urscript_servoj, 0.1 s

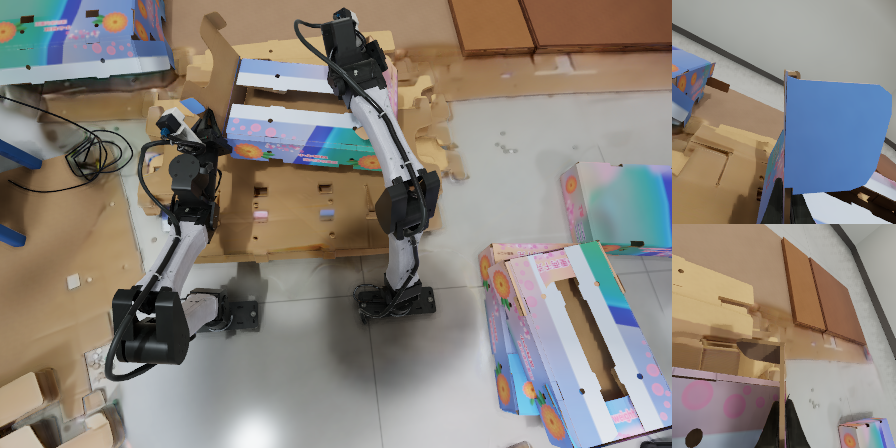R joints 17 112 120 -49 45 -16, 514 -195 344, 73 -50 -46, -11 -76 64, 3. L joints -7 66 35 37 -2 -28, 394 187 318, 99 -8 10, -12 -88 47, 3. Camera -151 -29 1017, 36 -6 -93, -8 -100 3
servoj([0.3019, 1.9523, 2.1009, -0.8483, 0.7795, -0.2862]) # right
rq_move(247) # right
servoj([-0.1304, 1.1570, 0.6121, 0.6373, -0.0436, -0.4823]) # left
rq_move(247) # left

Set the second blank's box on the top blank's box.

servoj([0.2796, 1.8793, 2.0525, -0.9023, 0.7981, -0.2556]) # right
rq_move(255) # right
servoj([-0.1680, 1.1209, 0.6303, 0.5809, -0.0388, -0.4921]) # left
rq_move(255) # left
